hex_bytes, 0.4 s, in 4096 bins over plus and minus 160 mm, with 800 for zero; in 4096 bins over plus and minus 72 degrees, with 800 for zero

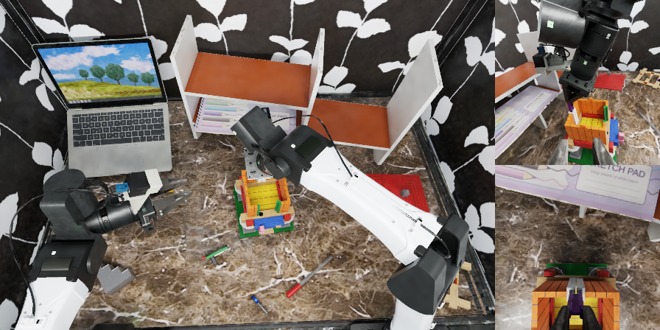R 41 616 357, -8 86 50, 99 1 15, 13. L -117 517 240, 90 12 43, 41 16 -90, 23. Camera 818, 0 87 49, 100 -1 0

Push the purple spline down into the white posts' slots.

7F07FE8217FE7FC7FEFFF800800800800800800C1D
